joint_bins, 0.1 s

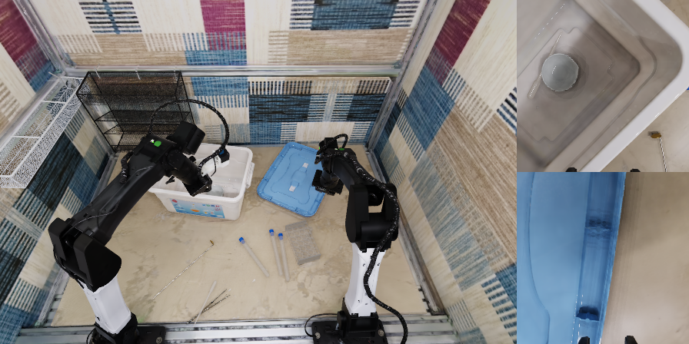R joints 1 119 95 -53 5 23, 450 -312 67, 21 -9 -97, -39 -92 0, 21. L joints -28 105 111 -73 4 29, 366 94 234, 29 -24 -93, -83 -54 -12, 30. Camera -122 -53 886, 63 -2 -77, -3 -100 0

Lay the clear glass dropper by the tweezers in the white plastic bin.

128 128 128 128 128 128 60 120 119 113 127 127 111 80
